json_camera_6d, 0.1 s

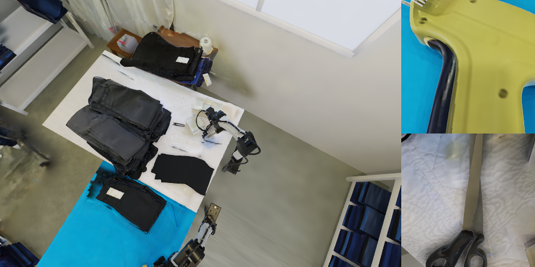R 124 -37 1320, 9 24 97, -55 -79 25, 38. L -284 880 1161, -63 59 52, -54 -80 25, 58. Camera 1364, 0 -29 -96
{"right": {"position": [0.124, -0.037, 1.320], "rotation": [-0.827, 0.559, -0.062, -0.555, -0.794, 0.249], "gripper": 0.038}, "left": {"position": [-0.284, 0.880, 1.161], "rotation": [-0.559, 0.126, -0.820, -0.545, -0.801, 0.248], "gripper": 0.058}}

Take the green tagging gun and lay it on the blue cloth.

{"right": {"position": [0.124, -0.037, 1.320], "rotation": [-0.827, 0.559, -0.062, -0.555, -0.794, 0.249], "gripper": 0.038}, "left": {"position": [-0.282, 0.881, 1.164], "rotation": [-0.559, 0.129, -0.819, -0.548, -0.799, 0.248], "gripper": 0.018}}
